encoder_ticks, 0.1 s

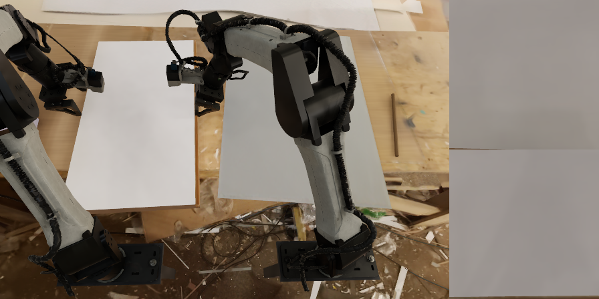R joints 27 136 110 -54 -25 -62, 410 57 42, -5 45 -89, 100 3 -4, 75. L joints 24 130 106 -66 11 114, 410 380 50, 7 -18 -98, -100 -2 -7, 77. Camera -41 4 618, 46 -3 -89, -2 -100 2
2355,3590,3302,1428,1766,1340,75,2325,3530,3252,1294,2175,3344,77

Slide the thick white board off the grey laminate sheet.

2397,3635,3360,1481,1731,1382,76,2337,3573,3301,1270,2123,3345,76
